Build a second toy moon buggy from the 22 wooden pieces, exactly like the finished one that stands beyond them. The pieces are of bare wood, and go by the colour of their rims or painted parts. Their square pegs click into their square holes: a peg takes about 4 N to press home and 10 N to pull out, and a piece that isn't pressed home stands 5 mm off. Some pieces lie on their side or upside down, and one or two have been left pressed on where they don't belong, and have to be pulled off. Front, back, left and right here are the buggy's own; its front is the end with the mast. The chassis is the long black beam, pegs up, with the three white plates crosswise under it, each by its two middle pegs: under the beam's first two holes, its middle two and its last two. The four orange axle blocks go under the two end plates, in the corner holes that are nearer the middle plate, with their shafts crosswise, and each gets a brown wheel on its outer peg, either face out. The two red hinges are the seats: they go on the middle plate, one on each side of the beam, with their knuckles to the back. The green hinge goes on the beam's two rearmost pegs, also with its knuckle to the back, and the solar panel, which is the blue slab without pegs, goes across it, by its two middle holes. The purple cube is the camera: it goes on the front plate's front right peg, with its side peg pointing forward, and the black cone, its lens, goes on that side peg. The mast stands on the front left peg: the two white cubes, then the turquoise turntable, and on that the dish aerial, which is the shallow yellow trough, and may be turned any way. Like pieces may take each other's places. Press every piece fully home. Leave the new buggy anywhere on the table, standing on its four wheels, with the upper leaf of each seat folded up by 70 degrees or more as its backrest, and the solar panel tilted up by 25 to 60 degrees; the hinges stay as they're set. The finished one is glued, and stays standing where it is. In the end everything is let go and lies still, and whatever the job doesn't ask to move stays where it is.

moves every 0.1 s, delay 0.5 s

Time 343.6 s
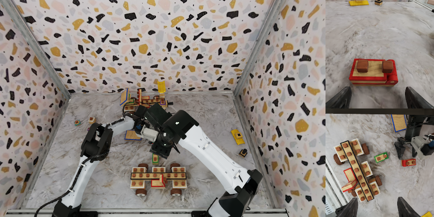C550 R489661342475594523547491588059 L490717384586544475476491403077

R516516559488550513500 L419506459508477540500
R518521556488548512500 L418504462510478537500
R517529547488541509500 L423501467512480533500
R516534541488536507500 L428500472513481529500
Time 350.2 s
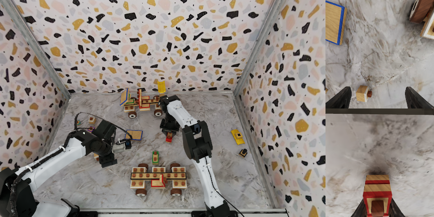C550 R500717383496599487597500476030 L431699347513597522527517405077

R476480449502451495490 L482500506500493500500
R483495450499449492490 L486500504500494500500
R488498453499449491490 L490500503500496500500
R491496455499449492490 L495500501
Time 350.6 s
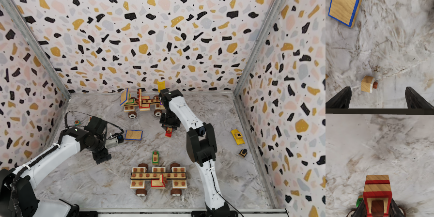C550 R497696381492600502599508487030 L421699352509597523541518411077

R492494454500448492490 L498500500
R495495454499448492490
R498497454498447491490
R501500457498449491490
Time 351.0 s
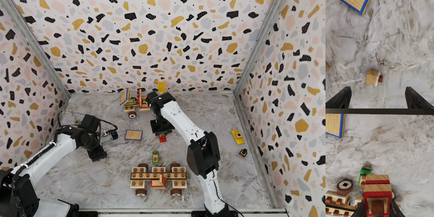C550 R489689364496600501593503537030 L415699354508597524548518414077

R503503459497450491490
R505505465497456492490
R505506471497462492490
R506513481498471493490
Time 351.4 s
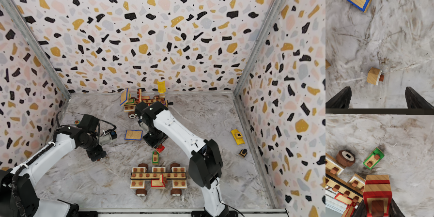C550 R485685348501600502561498579030 L415699354508597524548517414077

R505518486498478494490
R504532494498487496490
R501541499499492498490
R498540502499496499490
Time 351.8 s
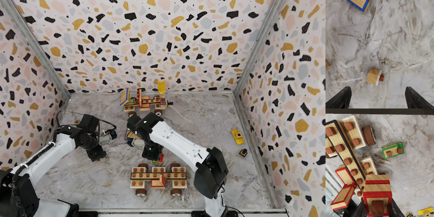C550 R485684336506600503519496598030 L415699354508597524548517414077

R495533505
R493519506
R495513504
R498510502
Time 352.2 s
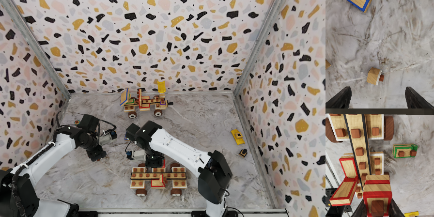C550 R487691331511599503502497600030 L415699354508597524548517414077

R500510501
R502509500498499497490
R502508499498500497490
R501507500
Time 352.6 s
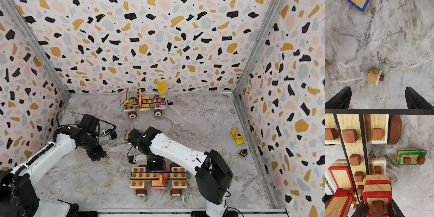C550 R486697332509600504501496600031 L415699354508597524548517414077

R501507500
R501506500
R501503500
hold
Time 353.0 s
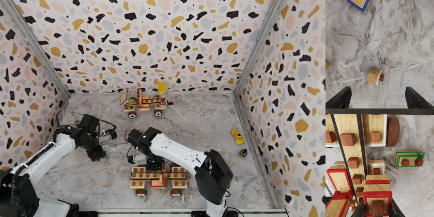C550 R486697332508600504500496600031 L415699354508597524548517414077

hold
hold
R501510499498500497490
R501520499495500494490
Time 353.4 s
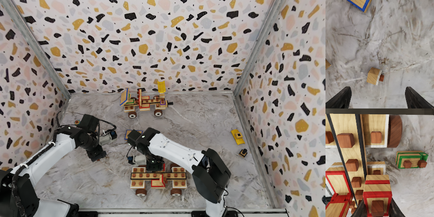C550 R486699332511599503500497600031 L415699354508597524548517414077

R501519499496500494490
R501512499497500496490
R500502499
hold
R500504499
R500507498
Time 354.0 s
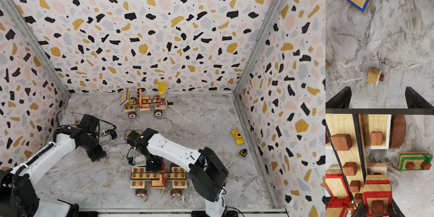C550 R486704332515599499500501600031 L415699354507597524548517414077

R500510498
R501512497498500500490
R501515496
R501515496
R501515495
R502518495497500499490
R502518495496500498490
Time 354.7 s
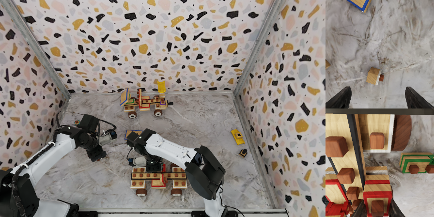C550 R486704332516599499500501600031 L415699354507597524548517414077

R502518495496500498490
R501512497497500499490
R500506498499500500490
R499501499
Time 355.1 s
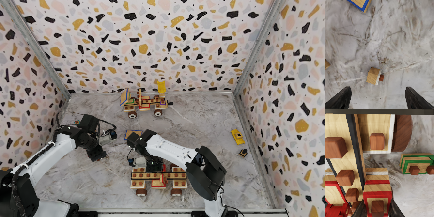C550 R486704332514599500500500600031 L415699354507597524548517414077

R499496499500500501490
R499496500
R499496500
R499496500
R499496500
R499496500
R499496500
R499496499
R499497499
R499498499
R499500500
R499499500500500506490
R499498500500500510490
R498496499500500521490
R498494499500499529490
R496493499500499536490
R491491500501498541490
R486490501501497545490
R484490501501496546490
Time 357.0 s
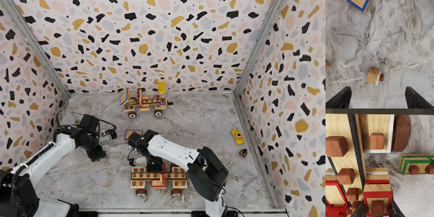C550 R487704332508600501500499600031 L415699354507597524548517414077

R483490501501495547490
R483491501501495547490
R485491501502495547490
R488492500502496545490
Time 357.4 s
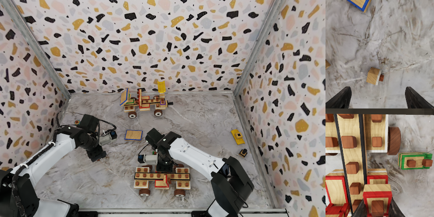C550 R492702332476597501503499600031 L415699354507597524548517414077

R491493500503496541490
R494494500503496537490
R496495500503496532490
R498495500503497529490
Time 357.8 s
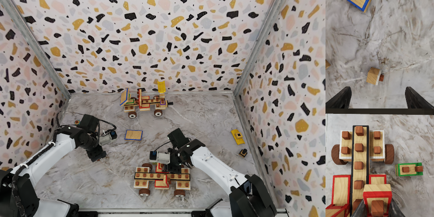C550 R491700332437578502504500600031 L415699354507597524548517414077

R498496500503497523490
R498497500503497519490
R498498499503498513490
R499498499502499508490
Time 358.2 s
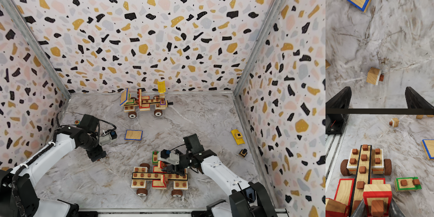C550 R490699332413549502503501600031 L415699354507597524548517414077

R500499499501499505490
R500499499501499504490
R500499499501499503490
R500499499501499503490
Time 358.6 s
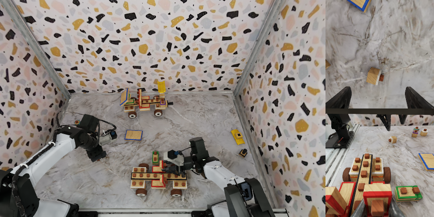C550 R490699332405532501501500600031 L415699354507597524548517414077

hold
hold
hold
hold
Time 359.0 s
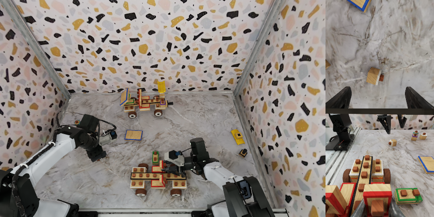C550 R490698332405530501501499600031 L415699354507597524548517414077

hold
hold
R500500499500500500523
R500500499500500501523
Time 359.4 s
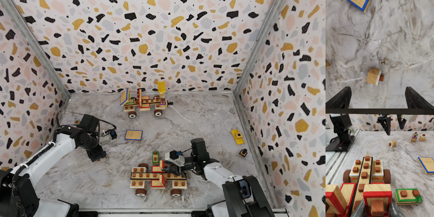C550 R490698332404528501501499600031 L415699354507597524548517414077

R500500499500500500521
hold
hold
hold
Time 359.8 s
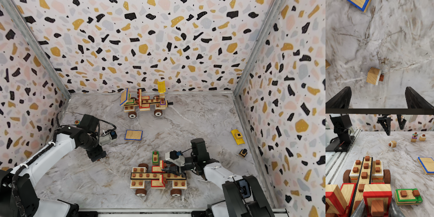C550 R490698332404528501501499600032 L415699354507597524548517414077

hold
hold
R505497501
R509495502
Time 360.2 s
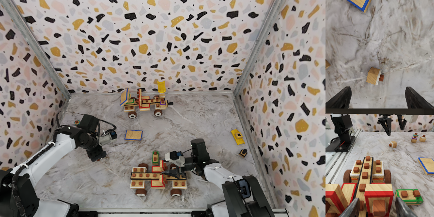C550 R490699332404528501501499600053 L415699354507597524548517414077

R519488502
R525481502503499500500
R524470499503498501500
R520464493501496501500
R505470496495494493500
R494478503490494485500
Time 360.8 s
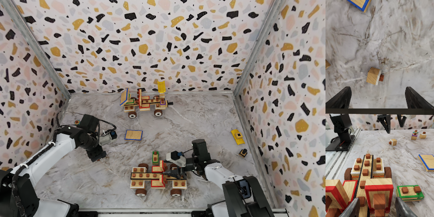C550 R493699332404529502503502600053 L415699354507597524548517414077

R488491509487494477500
R487506511485496470500
R490514512485498466522
R492516512487500464522
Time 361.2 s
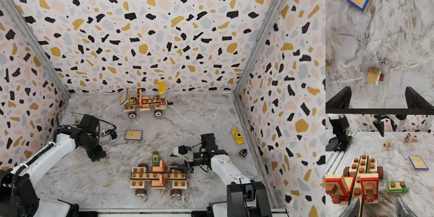C550 R500689336405530504503497600053 L415699354507597524548517414077

R494516512489501463511
R496516512492501462500
R497515511494502462500
R499515511496502461500
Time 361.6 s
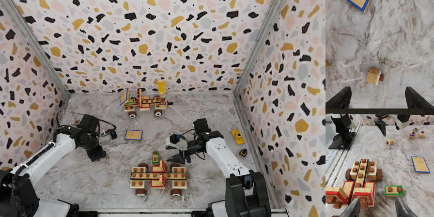C550 R494684341413549493495505600064 L415699354507597524548517414077

R500513510499502461500
R501512510502502461500
R503511509504502462500
R504510509506502462500
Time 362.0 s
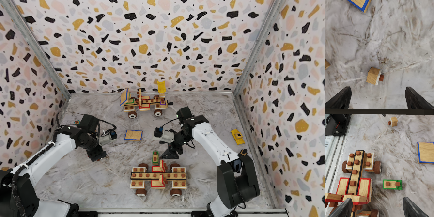C550 R488685346432572487495513599074 L415699354507597524548517414077

R506509508508501465500
R507508507509501468500
R510507506509501473500
R510507506508501477500
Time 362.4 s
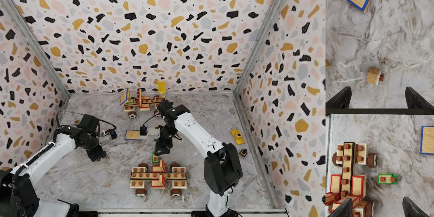C550 R482686350459590487497513599074 L415699354507597524548517414077

R511516506507502483500
R510524505505501487500
R509534504504501490500
R507539504503501492500
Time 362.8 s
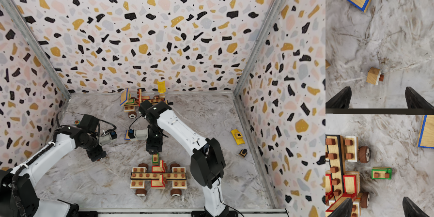C550 R479688352484599494497505600074 L415699354507597524548517414077

R505536505503500495500
R502530506504500497500
R501523506504500497500
R502517506504500497500
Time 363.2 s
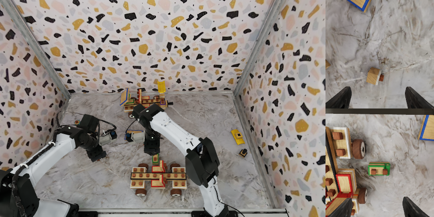C550 R480694352495600497499503600074 L415699354507597524548517414077

R503511505504500497500
R504508503503499496500
R505506502502499496500
R505504502502499495500
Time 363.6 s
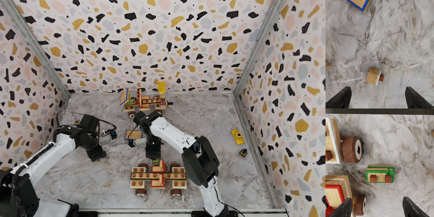C550 R481703352497600497499503600074 L415699354507597524548517414077

R506504501502500495500
R506504501502500495500
R505504500501500496500
R504503500500500497500
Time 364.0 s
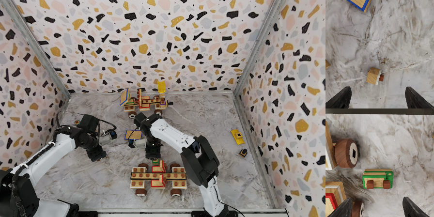C550 R480705353496600499500501600074 L415699354507597524548517414077

R503503499
R502503499
R502502498
R501502498
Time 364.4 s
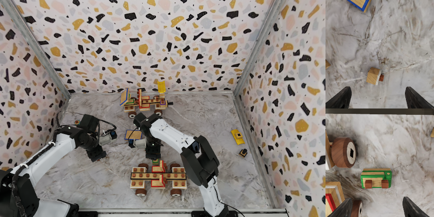C550 R481705353498600501499499600074 L415699354507597524548517414077

R501501498
hold
hold
hold
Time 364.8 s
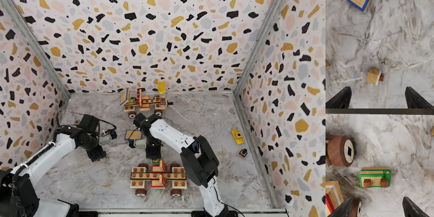C550 R481706354499600501499499600074 L415699354507597524548517414077

hold
R499505500
R499511500
R498519500
R496524502
R494524504502499502500
R493522505503499503500
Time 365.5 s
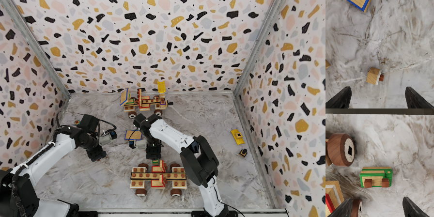C550 R482706353500600500499500600074 L415699354507597524548517414077

R492518506503499503500
R493514506503500503500
R493511506503500503500
R495508504502500502500
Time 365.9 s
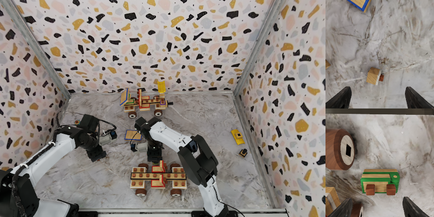C550 R483714351502600498499502600074 L415699354507597524548517414077

R495504505502500502500
R495501505502500502500
R496500504
R496500503
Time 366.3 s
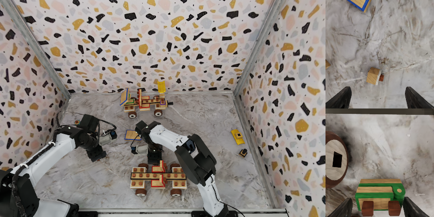C550 R483719352502600499499501600074 L415699354507597524548517414077

R497500503
R497500503
R497500502
R498499501
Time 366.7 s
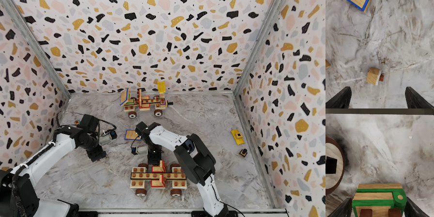C550 R482720352501600499499501600074 L415699354507597524548517414077

hold
R500499500500500501460
R500499500500500500460
R500499500500500500460
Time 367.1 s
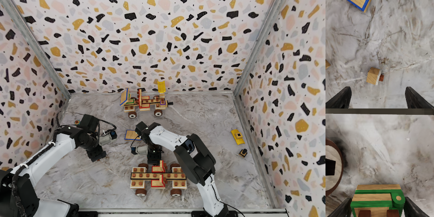C550 R482720353500600500499500600074 L415699354507597524548517414077

R500499500500500500460
R500499500500500500460
hold
hold
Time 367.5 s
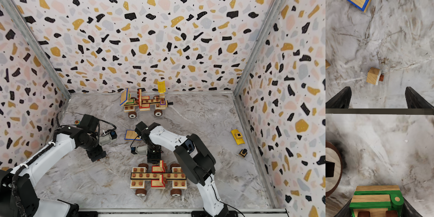C550 R481720353500600501499499600063 L415699354507597524548517414077

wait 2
R500489500
R499478501
R499454501
R497432503
R498413502503500503490
R502403498503501503490
R518411483502516503490
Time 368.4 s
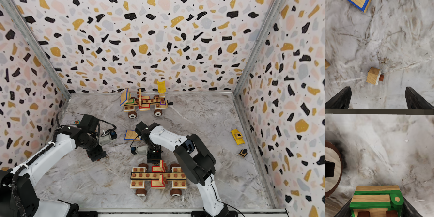C550 R482720352501600499499501600063 L415699354507597524548517414077

R531423471501531503490
R541446461498544502490
R542461461497551502490
R540479463496555501490
